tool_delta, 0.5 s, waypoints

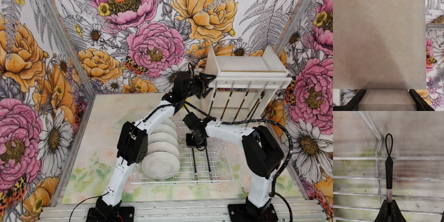R 135 826 454, -10 98 16, 100 9 2, 6. L 215 536 634, 89 1 46, 1 -100 1, 59. Camera 868, -1 76 65, 100 1 0

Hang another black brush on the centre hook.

R509505450500501500494 L500500500500500500488
